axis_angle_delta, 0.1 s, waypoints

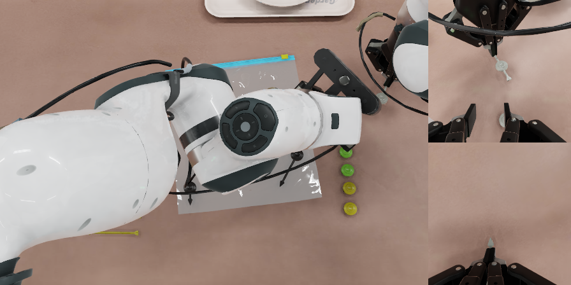R 438 -292 44, 0 -1 -100, -44 -90 1, 2. L 360 -194 63, 40 -51 -76, -78 -62 1, 40. Camera -1 0 865, 35 3 -94, 3 -100 -2

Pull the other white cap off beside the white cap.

right position: 0.0 0.6 0.2; rotation: 0.02 0.00 -1.00 24.3; gripper: 0.0
left position: 4.2 -4.6 -1.2; rotation: 0.13 -0.35 0.93 0.9; gripper: 3.9
